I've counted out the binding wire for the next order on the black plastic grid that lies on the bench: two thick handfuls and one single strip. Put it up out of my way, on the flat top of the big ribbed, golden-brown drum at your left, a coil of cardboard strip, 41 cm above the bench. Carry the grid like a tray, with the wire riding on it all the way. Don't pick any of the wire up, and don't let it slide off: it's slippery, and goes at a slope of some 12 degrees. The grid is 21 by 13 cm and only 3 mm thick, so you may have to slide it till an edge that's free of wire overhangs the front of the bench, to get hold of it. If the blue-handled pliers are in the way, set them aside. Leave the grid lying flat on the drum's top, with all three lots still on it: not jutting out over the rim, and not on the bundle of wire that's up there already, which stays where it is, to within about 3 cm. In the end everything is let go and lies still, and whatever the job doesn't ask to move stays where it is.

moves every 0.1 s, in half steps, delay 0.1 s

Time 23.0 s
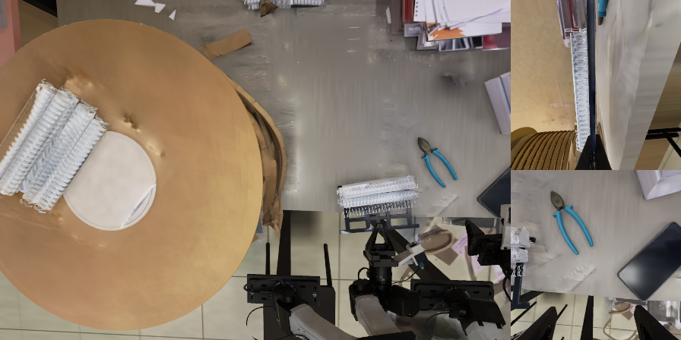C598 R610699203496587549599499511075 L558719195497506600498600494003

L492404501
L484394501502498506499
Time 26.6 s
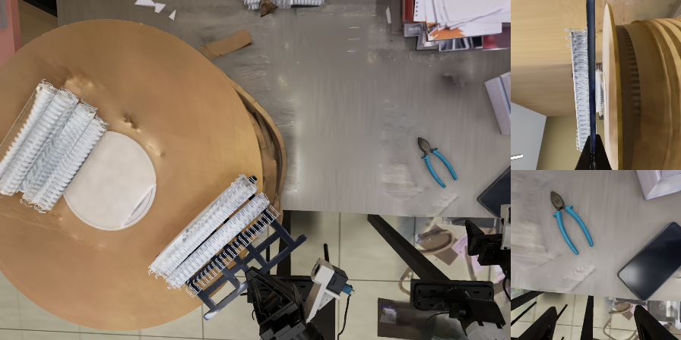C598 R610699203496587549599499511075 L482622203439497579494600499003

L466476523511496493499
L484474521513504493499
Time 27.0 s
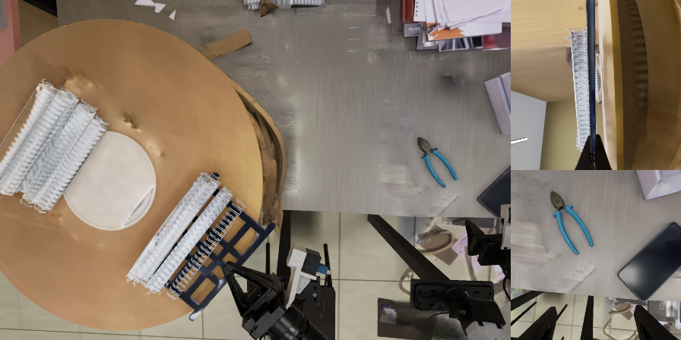C598 R610699203496587549599499511075 L473623204429499570494600495003

L485468519517504493499
L493468517517506493499
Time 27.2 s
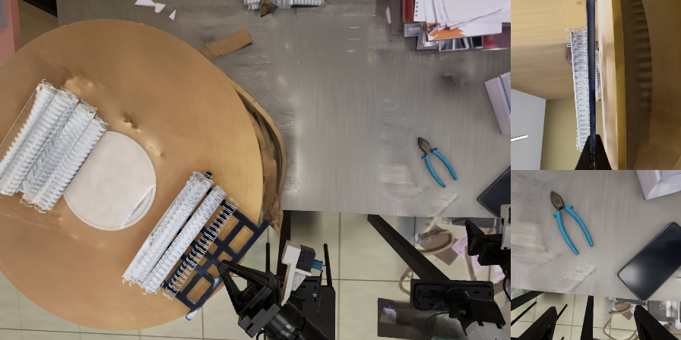C598 R610699203496587549599499511075 L471623204426499567494600495003

L499466518517510493499
L501466518517510493499
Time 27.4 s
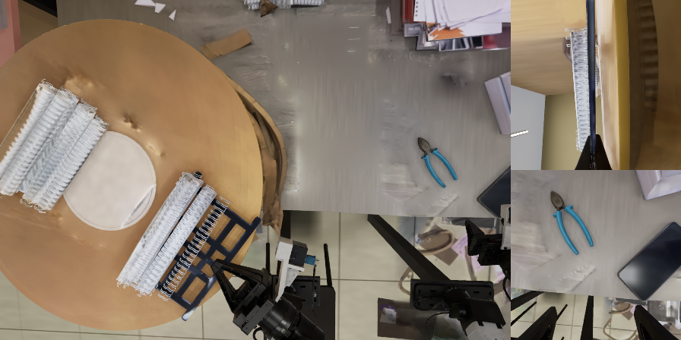C598 R610699203496587549599499511075 L469623204424499565494600494003

L499468518517508493499
L499470518516508495499
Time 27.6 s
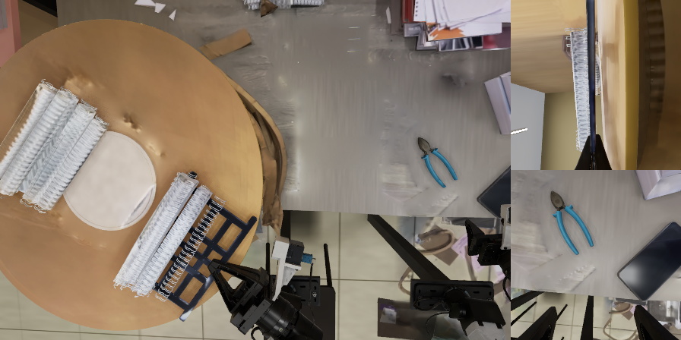C598 R610699203496587549599499511075 L467623204423499563495600495003

L497472518514508495499
L495474518514508497499
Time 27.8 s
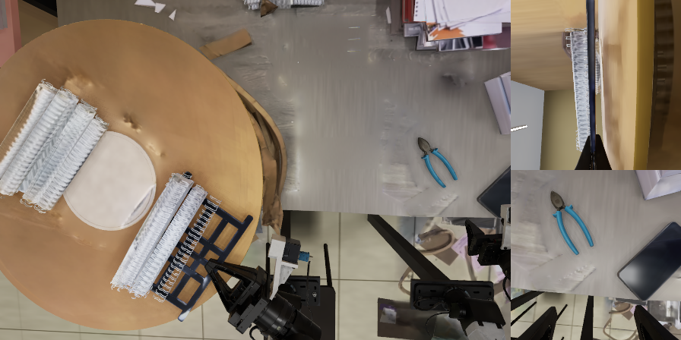C598 R610699203496587549599499511075 L466623204421499562495600496003

L503476518512510497499
L508478521510512497499
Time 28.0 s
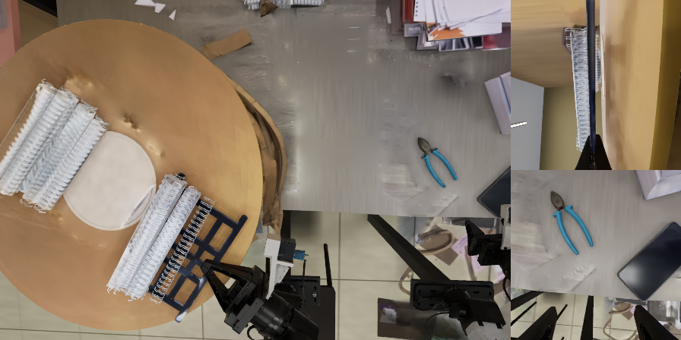C598 R610699203496587549599499511075 L464622204420498560496600497003

L512478521510514497499
L513478519510516497499
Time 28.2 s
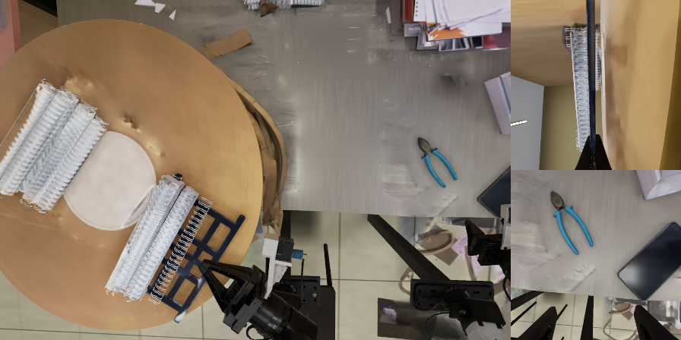C598 R610699203496587549599499511075 L464622204420498559496600497003

L513478519510516497499
L513478519510516497499
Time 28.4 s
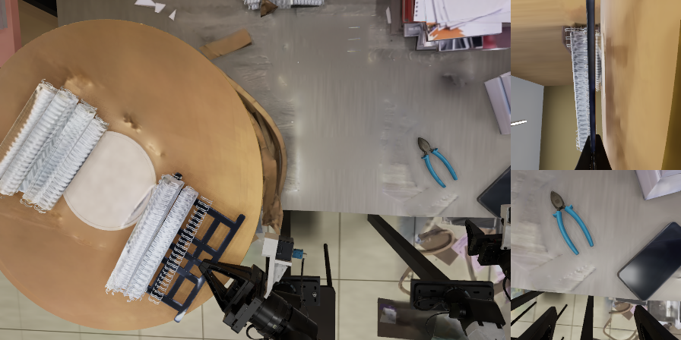C598 R610699203496587549599499511075 L464622204420498559496600498003

L515480517508514499499
L513480513508514499499
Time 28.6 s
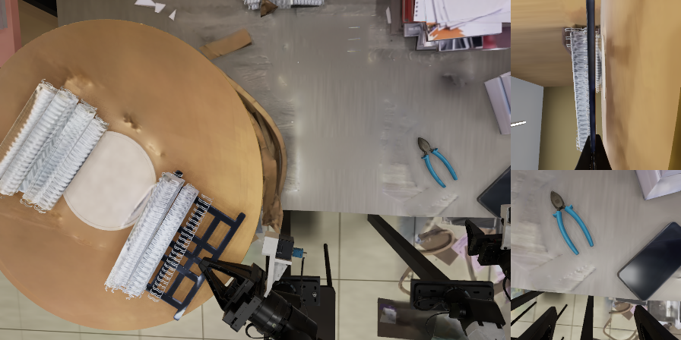C598 R610699203496587549599499511075 L464622206420498561496600498003

L510484507508510499499
L506488500508506499499
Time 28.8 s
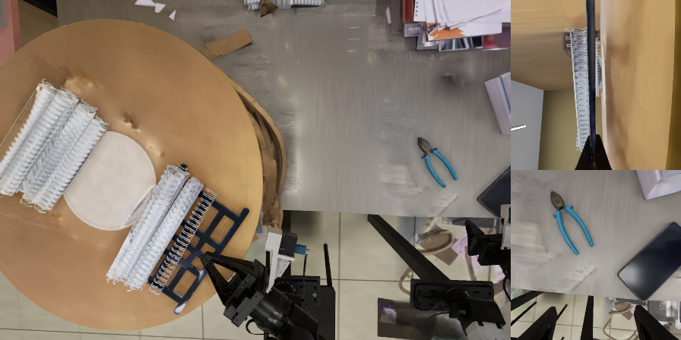C598 R610699203496587549599499511075 L465622208422499563496600497003

L502488496506502498499
L500488494506500498499
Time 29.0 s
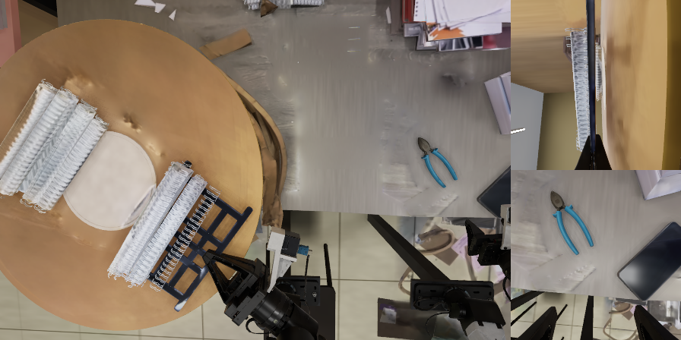C598 R610699203496587549599499511075 L466622208424499565496600498003

L500490494
L498494494
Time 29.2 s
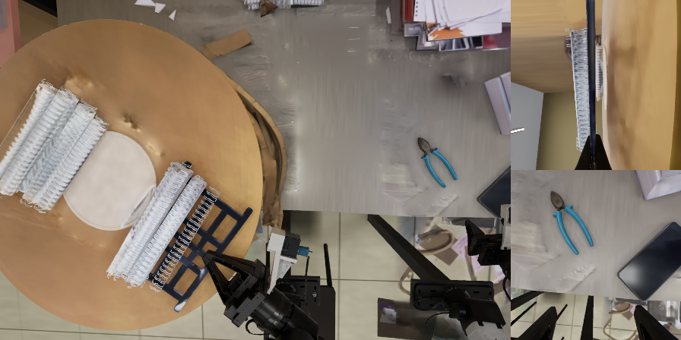C598 R610699203496587549599499511075 L466621208424498565497600499003

L498498496
hold
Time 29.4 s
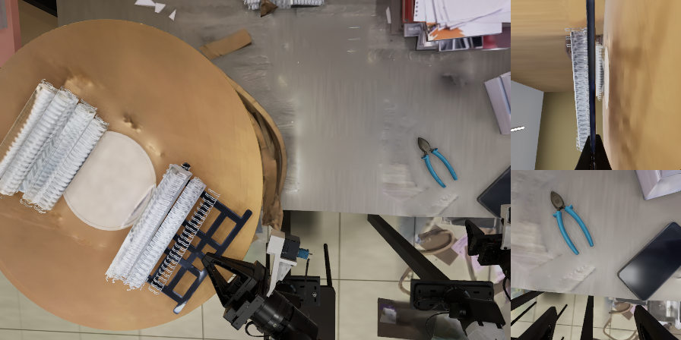C598 R610699203496587549599499511075 L466620208424497565497600500003

hold
hold
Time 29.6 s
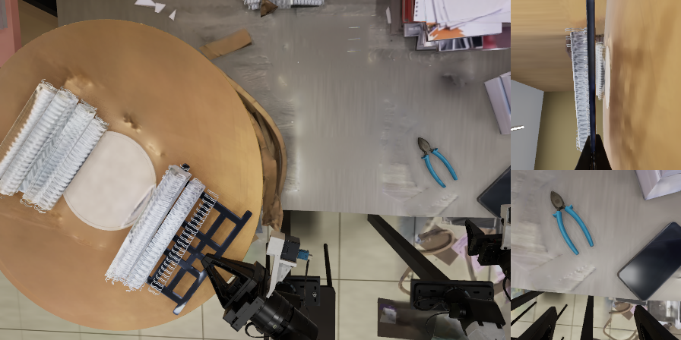C598 R610699203496587549599499511075 L466620208424497565497600501003

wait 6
L496506502496500498499
L494510504494500496499
